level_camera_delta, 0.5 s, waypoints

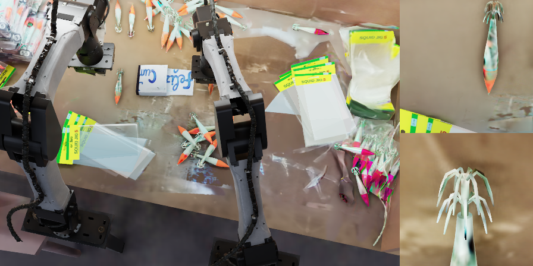R 31 1147 513, 1 100 -4, 100 -1 -5, 14. L -243 1033 491, 0 100 -1, 100 0 -6, 21. Camera 1168, 0 95 31, 100 0 0

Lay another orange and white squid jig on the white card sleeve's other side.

R500508507504500501493 L501501500500500500499
